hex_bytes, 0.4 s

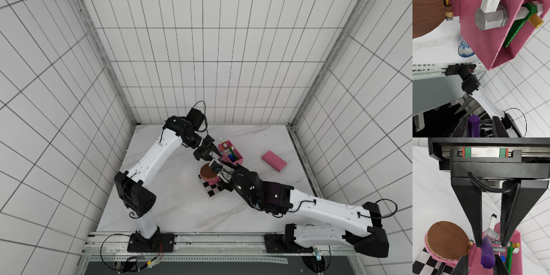R 62 583 343, -46 36 81, 60 -54 58, 26. L 47 583 383, 74 66 -15, 61 -55 56, 24. Camera 882, 0 76 64, 100 0 0

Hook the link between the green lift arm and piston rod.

80A802807806810800B62800800800800800800FFF
